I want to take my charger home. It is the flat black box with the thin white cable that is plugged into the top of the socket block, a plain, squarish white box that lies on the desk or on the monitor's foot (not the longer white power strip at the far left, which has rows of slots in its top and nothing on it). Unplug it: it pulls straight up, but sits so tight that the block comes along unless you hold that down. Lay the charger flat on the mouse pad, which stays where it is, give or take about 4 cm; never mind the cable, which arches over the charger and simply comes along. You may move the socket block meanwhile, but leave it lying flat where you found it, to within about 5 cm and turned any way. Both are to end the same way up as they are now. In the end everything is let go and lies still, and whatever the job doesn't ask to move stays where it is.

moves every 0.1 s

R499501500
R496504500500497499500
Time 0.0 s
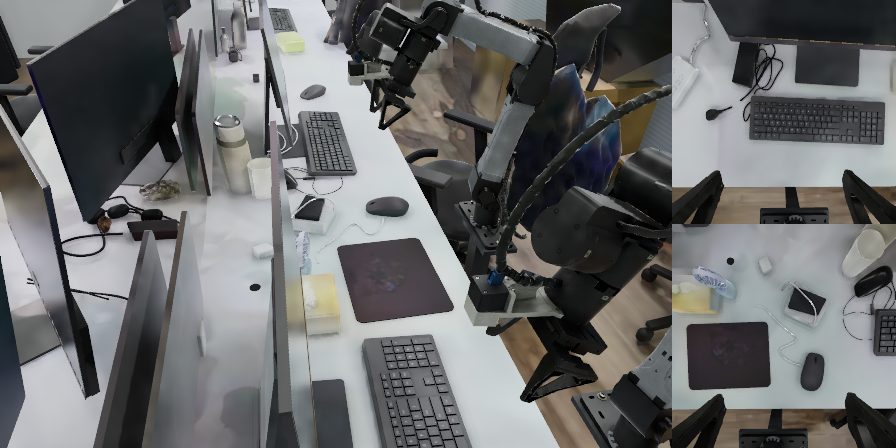C535 R519625533461592492487503599093 L547619355456590493485500599093

R491508500500494498500
R485513501499490496500
R480518502498485496500
R475521502497481497500
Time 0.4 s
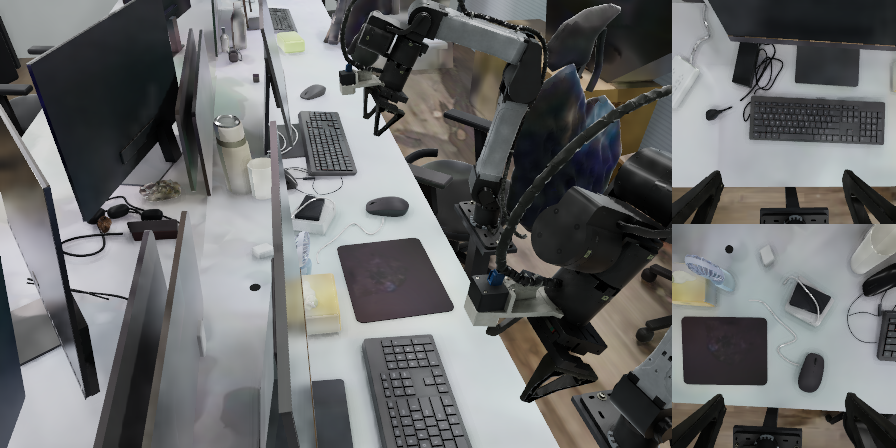C535 R515630534467594489480505598093 L547619355456590493485500599093

R472522501496477498500
R470525501494474500500
R468528503492471501500
R467530504490470503500
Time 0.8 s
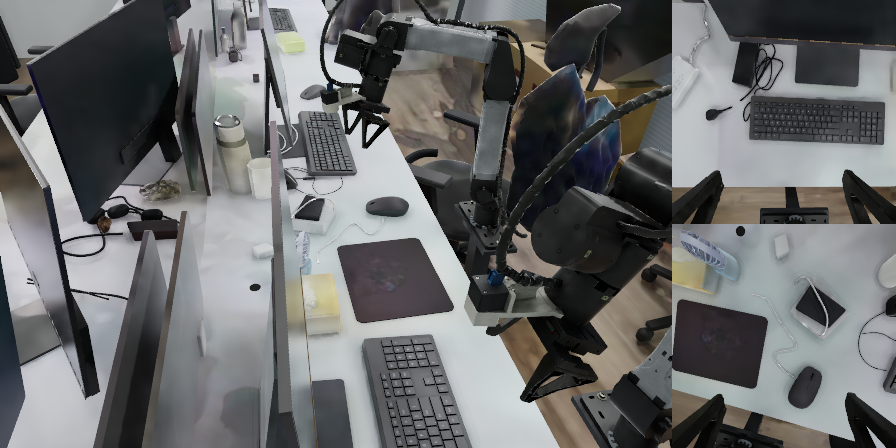C535 R507641537477595478461512591093 L547619355456590493485500599093

R468532505488468506500
R469534506487468508500
R470534508485469511500
R472534509484470514500
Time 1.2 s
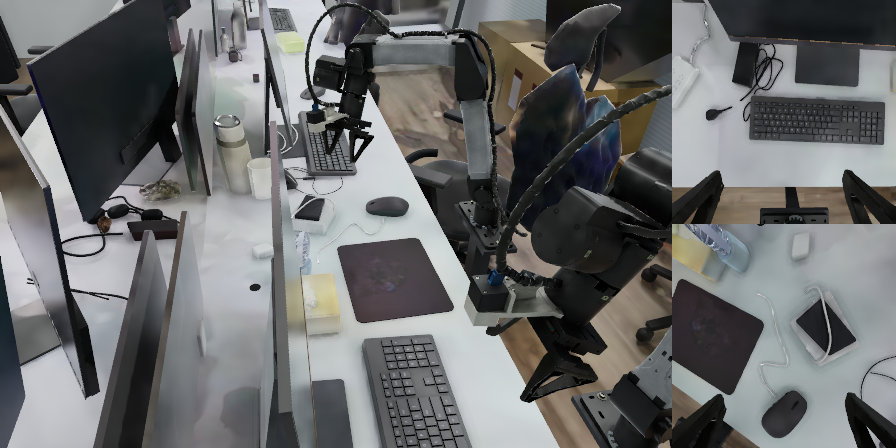C535 R498655542483591462439521576093 L547619355456590493485500599093

R474534511483472516500
R477533511483474519500
R479532512483476521500
R482530511483479522500
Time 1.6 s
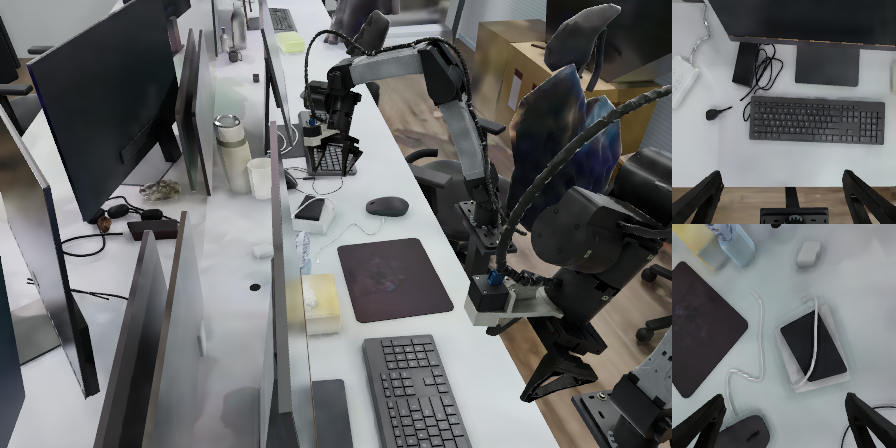C535 R491669548482582446421521558093 L547619355456590493485500599093

R485528511483482522500
R487524510484485522500
R490520509486487521500
R491516508487490520500
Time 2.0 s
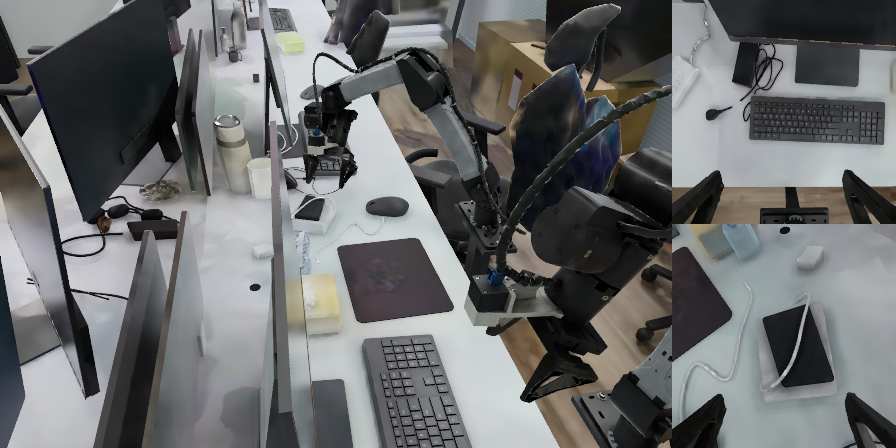C535 R488680553477572434411513545093 L547619355456590493485500599093

R493512506489492518500
R495508504490495514500
R497503501492496510500
R498498498493498507500
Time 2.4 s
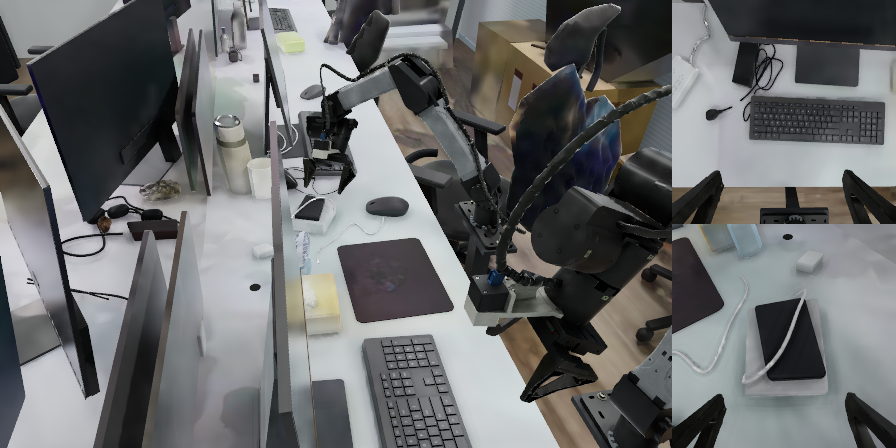C535 R487684555473566430408503539093 L547619355456590493485500599093

R498496496494499504500
R500495496494500502500
R501496496494500501500
R501496496494500500500
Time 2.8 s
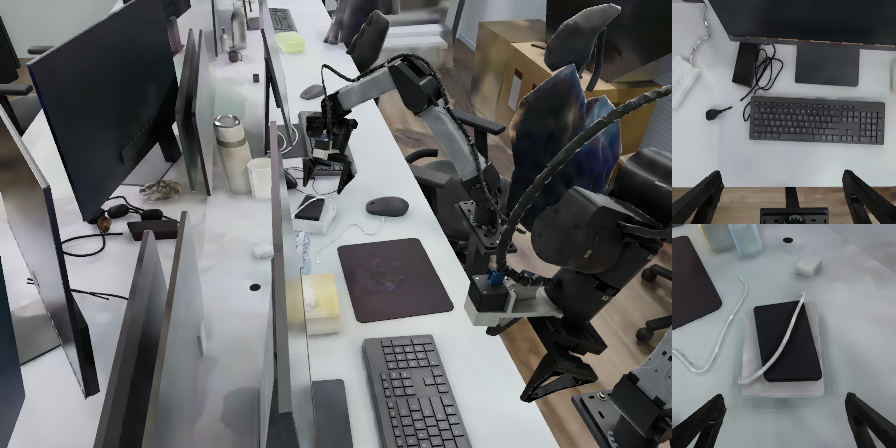C535 R486684555472565430407501538093 L547619355456590493485500599093

R501496496494501500500
R502497496494501499500
R503499497495501498500
R503500498497500498500
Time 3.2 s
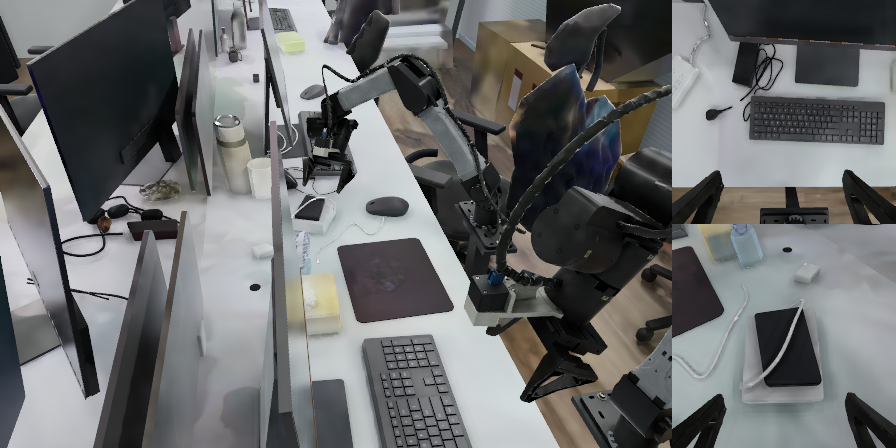C535 R486683554471562427408502538093 L547619355456590493485500599093

R502500499
hold
hold
hold
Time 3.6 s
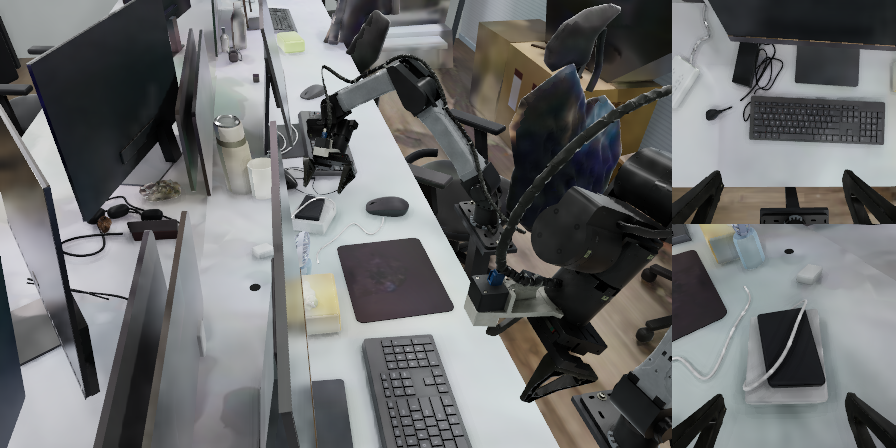C535 R487683554472561426408503538093 L547619355456590493485500599093

hold
R499508499
R498516497
R496524495
R496530491
R497525492
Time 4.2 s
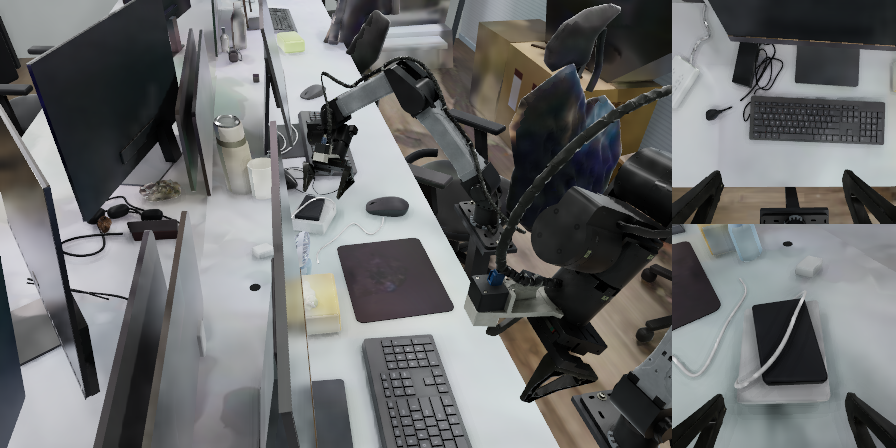C535 R486688554471561427408502538093 L547619355456590493485500599093

R496520489
R494516488
R495514487
R495513488
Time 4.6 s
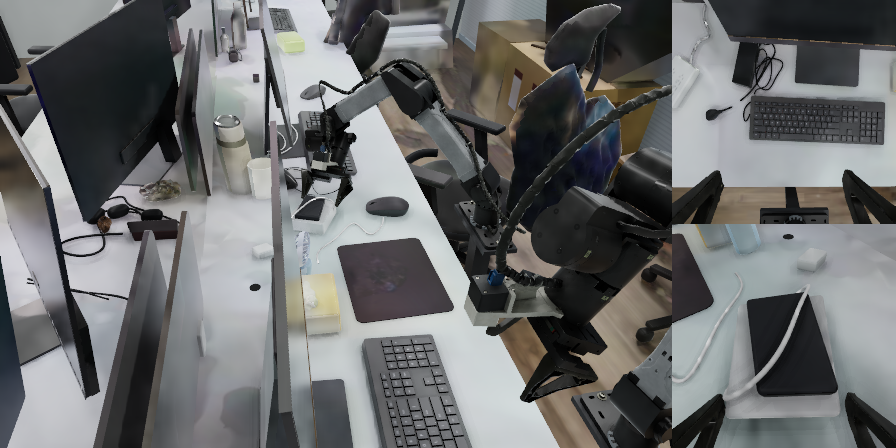C535 R485691552471562427408502538093 L547619355456590493485500599093

R496513488
R497512489
R498510490
R498509491
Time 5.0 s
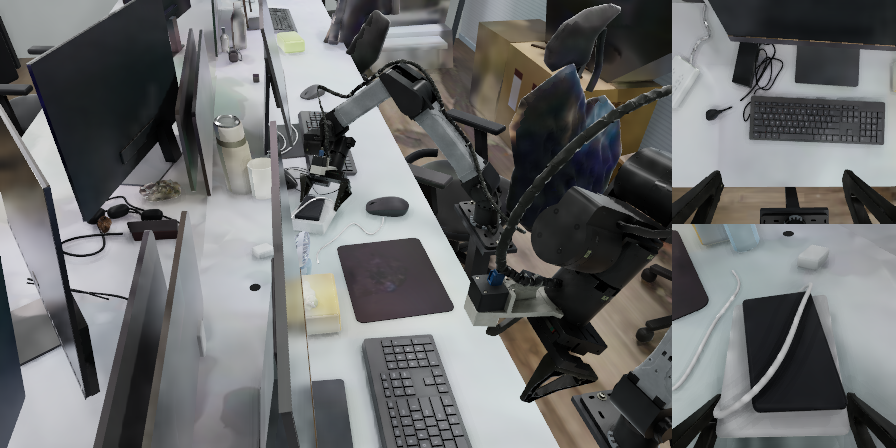C535 R484694550471562427408501538093 L547619355456590493485500599093

R498509491
R498508491
R499508491
R499506493
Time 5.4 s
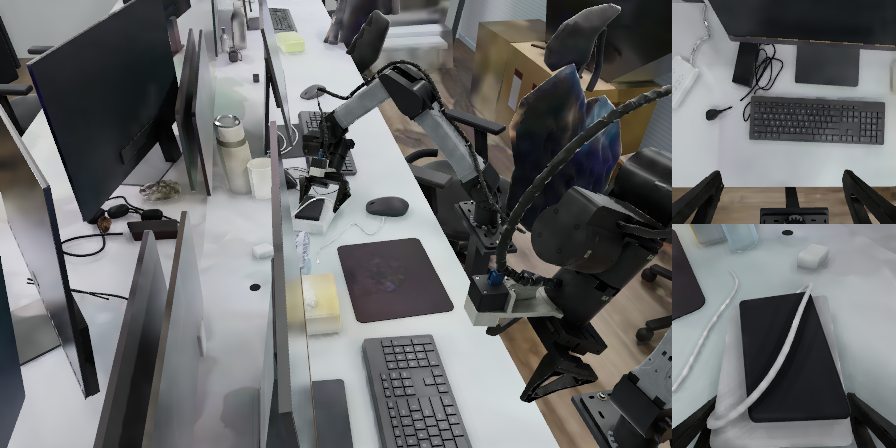C535 R484695549471562427408501538093 L547619355456590493485500599093

R500505495
R500505495499500499460
R500505495499500499460
R500505496499500499460
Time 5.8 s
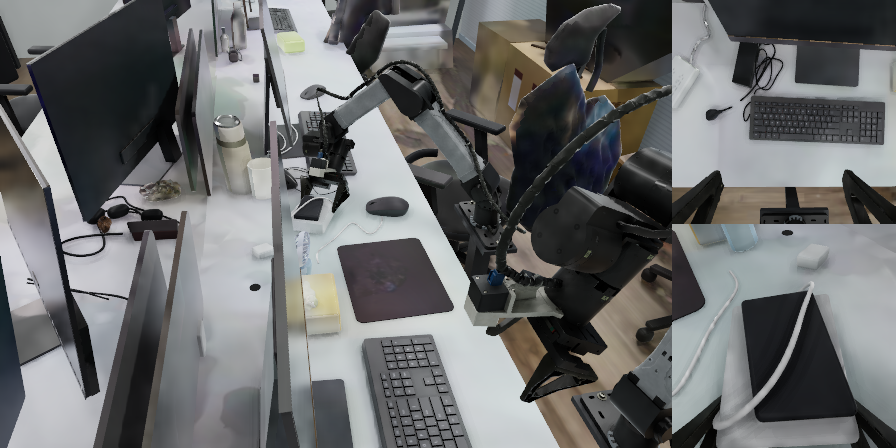C535 R484695549471562427408502539086 L547619355456590493485500599093

R500505495499500499460
R500505496499500500460
R500505496
R501505496
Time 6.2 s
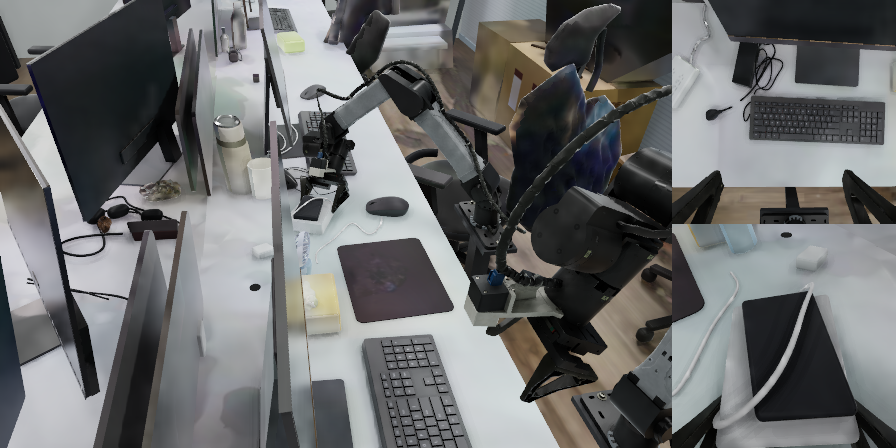C535 R483695549470561427408502539086 L547619355456590493485500599093

R501505497
R501504497
R502504498
R502505498
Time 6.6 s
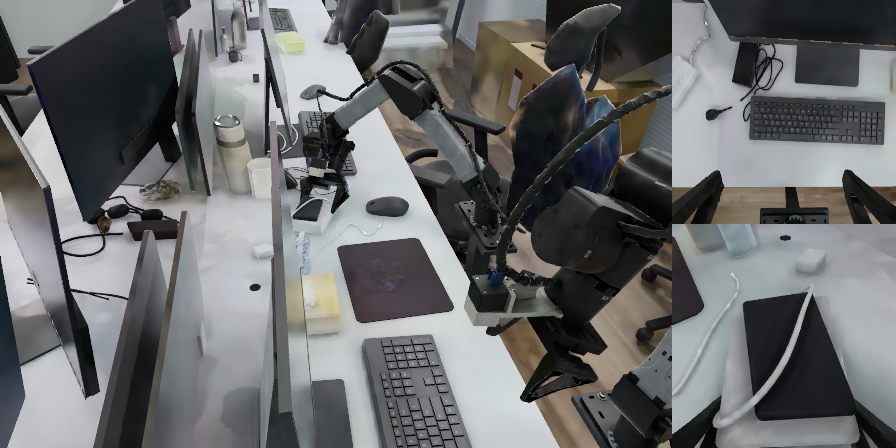C535 R483695548469560426408502540086 L547619355456590493485500599093

R502504499
R502504499
R502493498500499499490 L496503505502499499487
R501481496499499499490 L493507509504499499487
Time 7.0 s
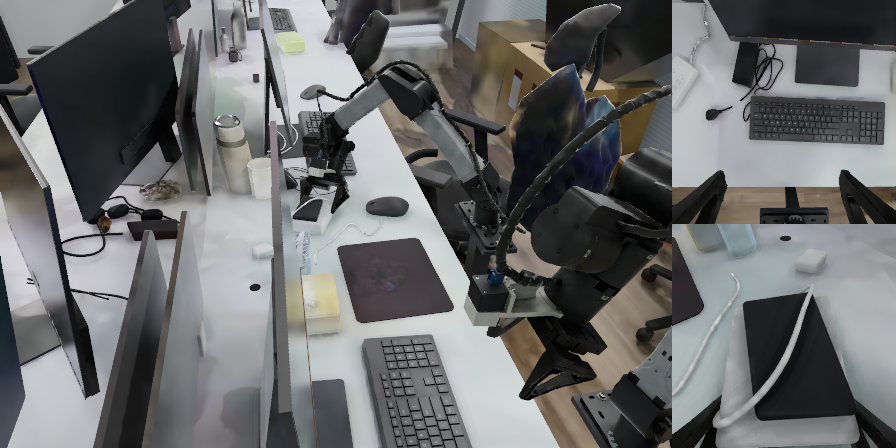C535 R483695548469560426408502539086 L546619355456590494485500599085

R505468491499500500490 L487513517508498497493
R509455487499501500490 L482518522511496496500
R509454489 L483515519510496497500
R511451484500504502490 L484514520510495497500
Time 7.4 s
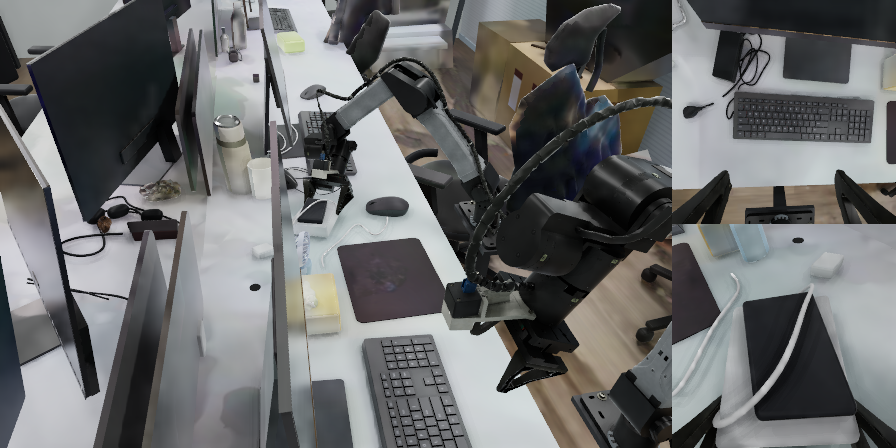C535 R486693544473561425408506538086 L543624361461592499484494599081

R512451478499507505490 L485513522510495498500
R512455479499507506490 L486512522510496498500
R509459477500507508490 L487514522510496497500
R505464477500508510490 L488513522510495497500
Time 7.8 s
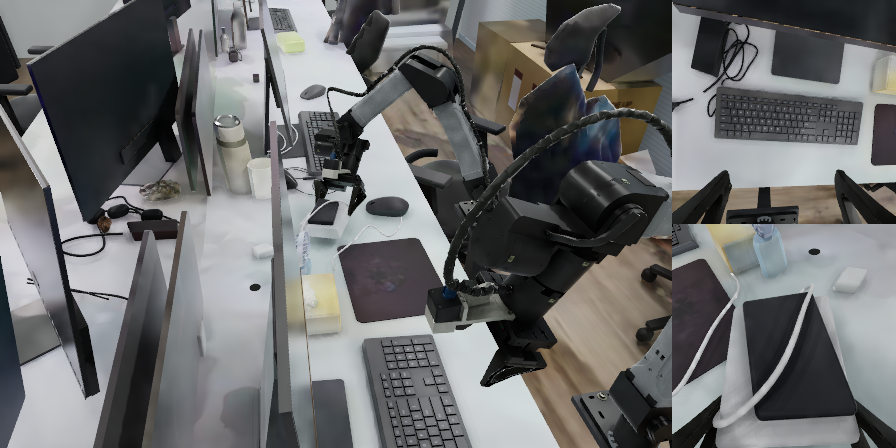C535 R495688534473562427409509541086 L540629367464593504480488597081

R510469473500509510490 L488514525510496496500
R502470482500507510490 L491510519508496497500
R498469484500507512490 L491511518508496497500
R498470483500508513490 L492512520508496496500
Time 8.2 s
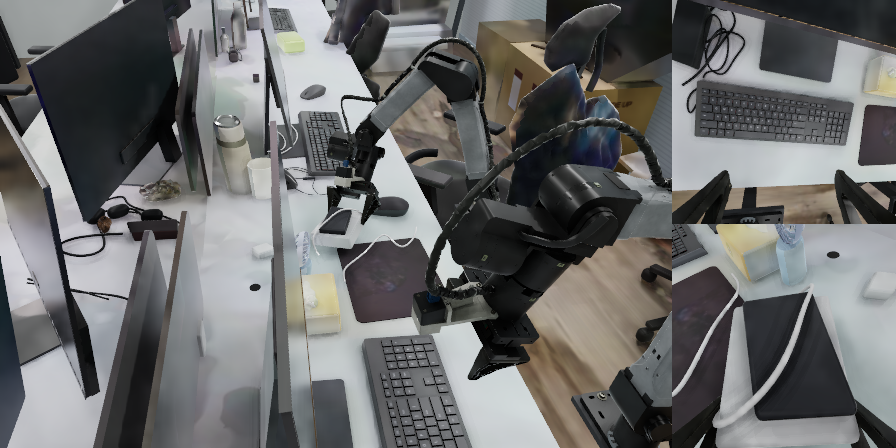C535 R502687524471563428411510544086 L537632371467594508477483596081

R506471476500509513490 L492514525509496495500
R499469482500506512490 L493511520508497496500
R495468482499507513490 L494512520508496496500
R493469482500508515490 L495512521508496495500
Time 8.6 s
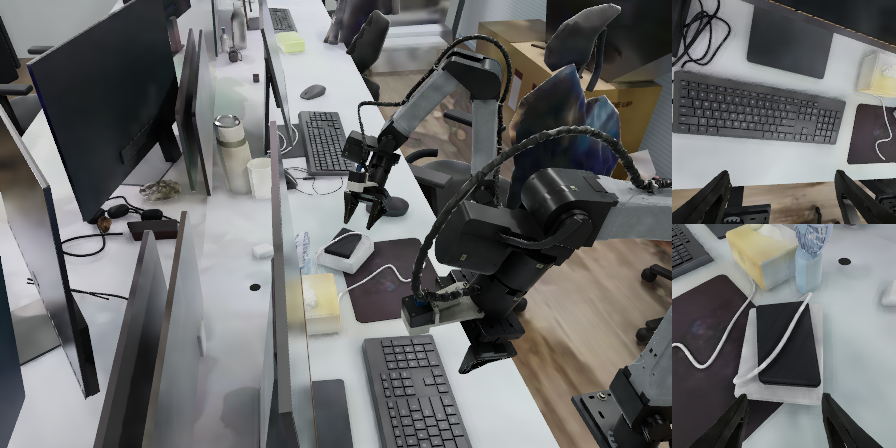C535 R508686516466563430413508549057 L536635377470595513474479594081

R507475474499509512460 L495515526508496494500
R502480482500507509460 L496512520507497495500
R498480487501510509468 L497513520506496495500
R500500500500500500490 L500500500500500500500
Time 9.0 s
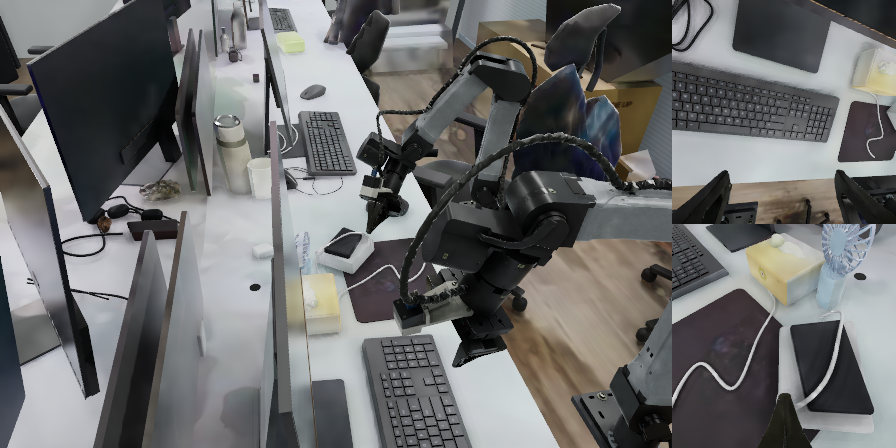C535 R514683506462560430414506552000 L535639383474595516471476593081

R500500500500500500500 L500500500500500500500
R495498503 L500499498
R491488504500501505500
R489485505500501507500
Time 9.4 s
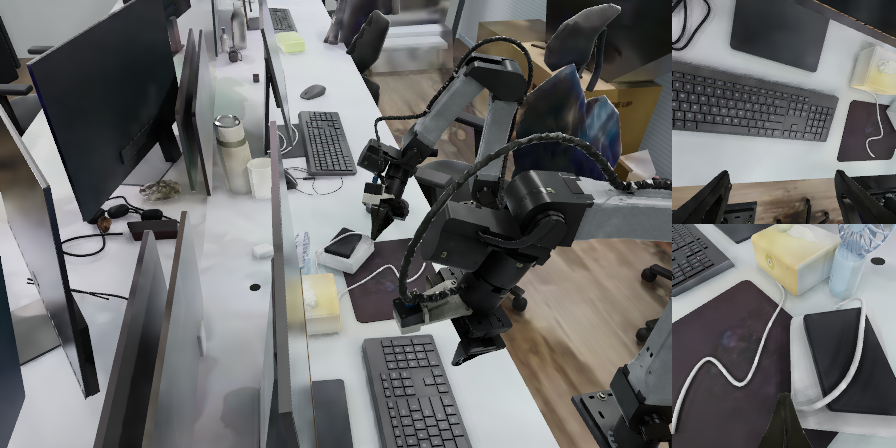C535 R517687505466562429414511550000 L535639384475595517471476593081

R489485505500501507500
R489480506501501507500
R488476507501502507500
R485471510501502508540
R482470515501504509540
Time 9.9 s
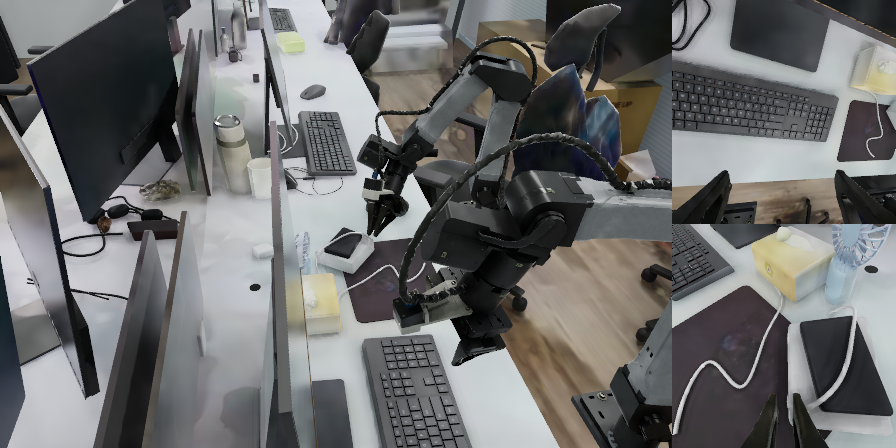C535 R516684505465561429414510551014 L535639384475595517471476593081

R480475519502505509540
R481479520502505508540
R483481517502504508540
R483484516502503508528
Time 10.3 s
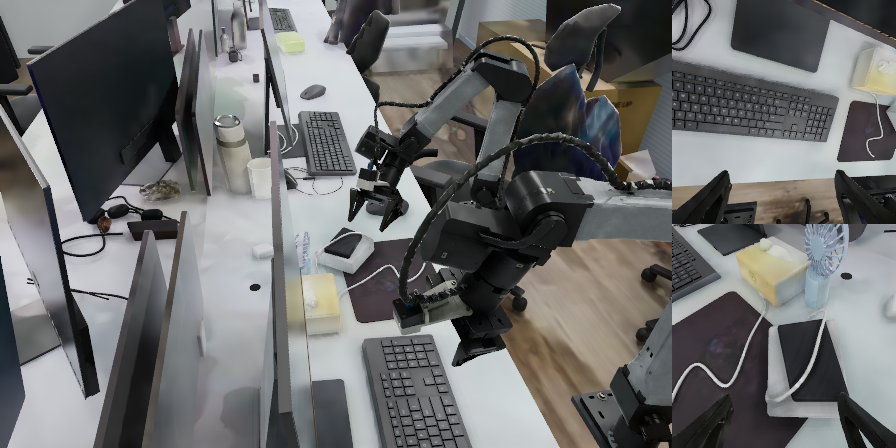C535 R512680510459561432417506555085 L535639383475595516471476593081

R485486514502502508512
R485488514502502507500
R485489513502502507500
R485490513502503507500
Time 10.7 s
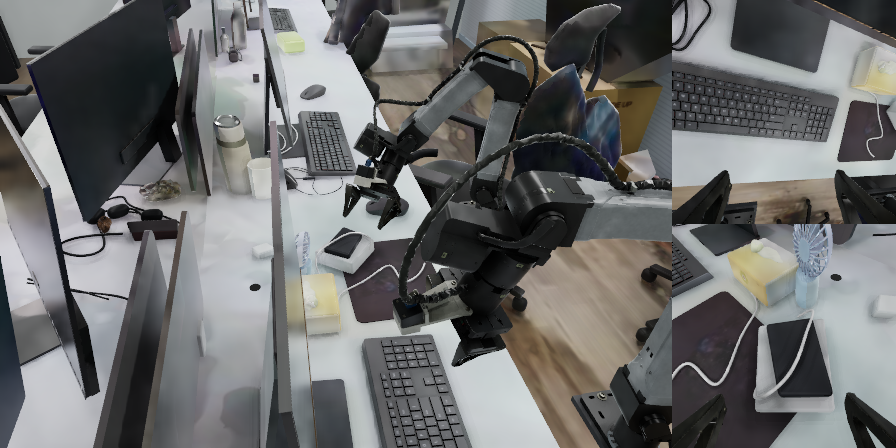C535 R510680512457561433418504556093 L535639383475595516471476593081

R485489513502503507500
R485489512502502507500
R486489510502502507500
R488489509502501507500
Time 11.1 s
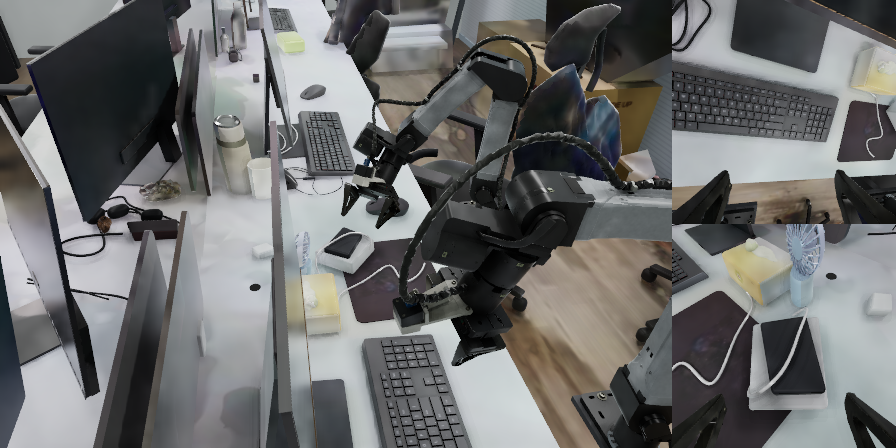C535 R509680514456561434418503558093 L535639383474595516471476593081

R489488508502501507500
R489489508502501506500
R489488507502501506500
R491490506502501506500
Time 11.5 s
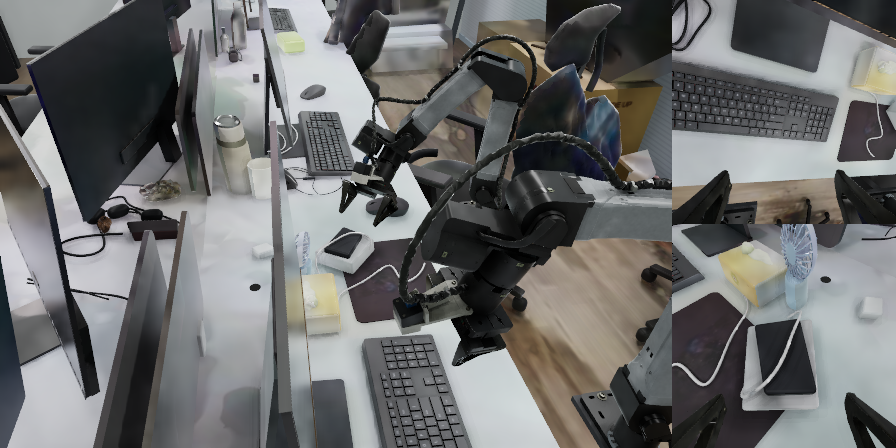C535 R508679515454560435419501558093 L535639383474595516471476593081

R494493504501501504500
R497495502
R499496501
R499497500
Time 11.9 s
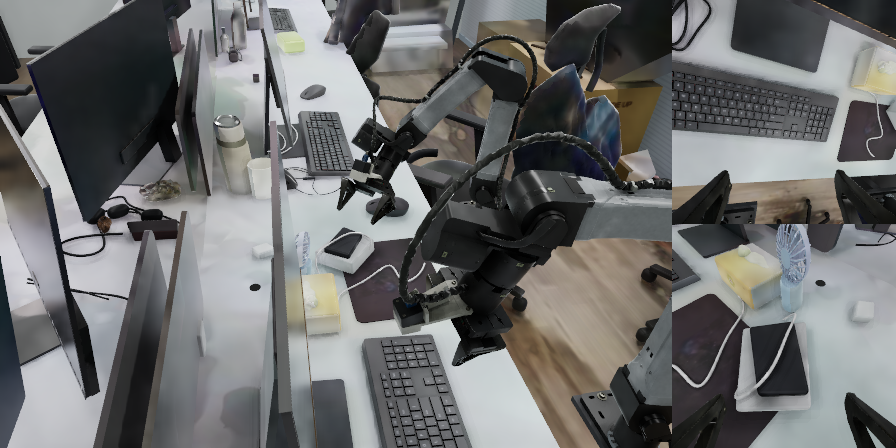C535 R507678516452559435419498559093 L535639383474595516471476593081

R500498500
hold
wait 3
R502509499500500498500
R503518497500500497500
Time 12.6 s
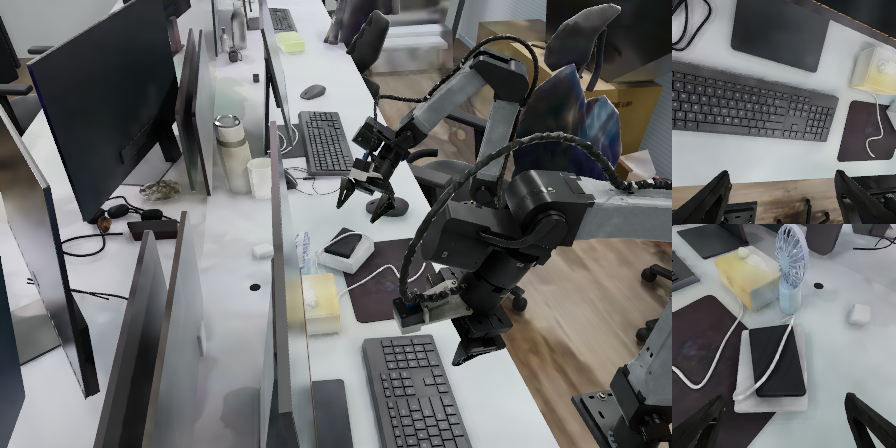C535 R506677516451559436419497559093 L535639383474595516471476593081

R504528495500500495500
R507538494499500493500
R507540493499501492500
R505537491500501494500
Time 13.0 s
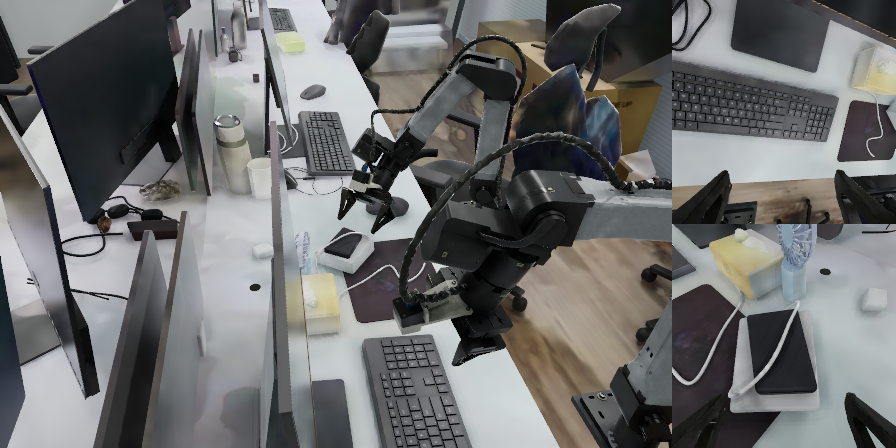C535 R507686515453560435419501559093 L535639383474595516471476593081

R502526493501501496500
R499521492501501497500
R497518492
R499519491501501497500
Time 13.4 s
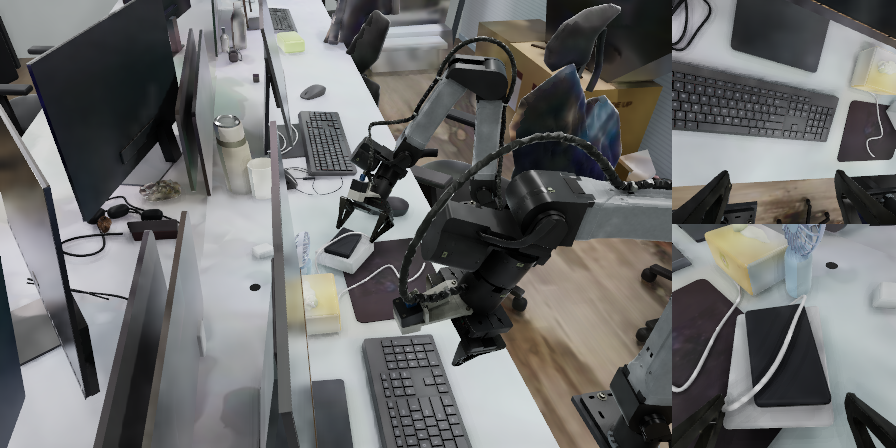C535 R506689513454560434419501558093 L535639383474595516471476593081

R499520492501501497500
R499518494501501497500
R499517494501501497500
R500514496501502497500
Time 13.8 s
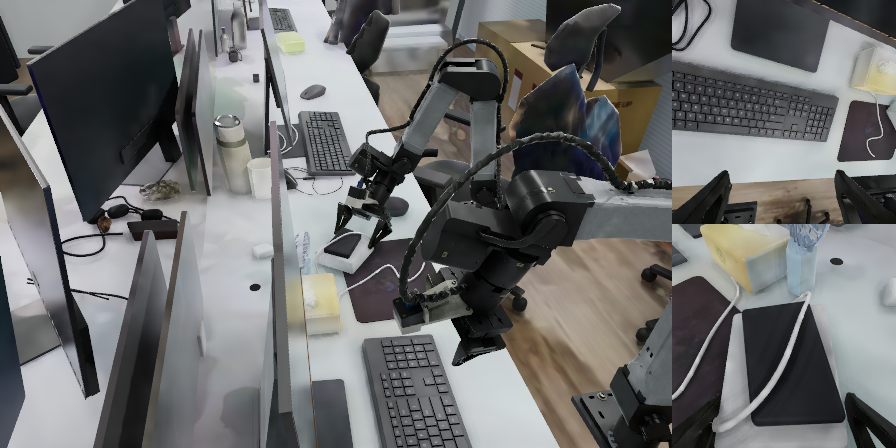C535 R505692510455560434419502558093 L535639383474595516471476593081

R500513496501502497500
R500513496501502497500
R501514496502501497500
R501513497502501497500
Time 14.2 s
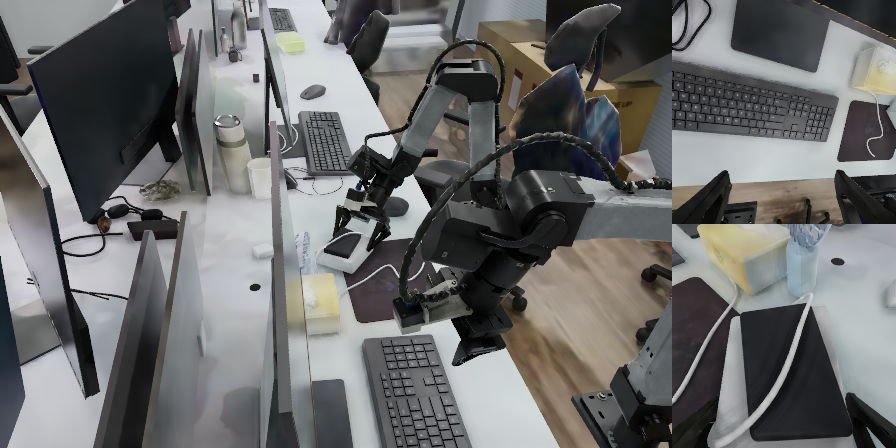C535 R504693509454560434419502558093 L535639383474595516471476593081

R502512499502501497500
R503511500501501497500
R503510501501501497460
R503510501501501497460
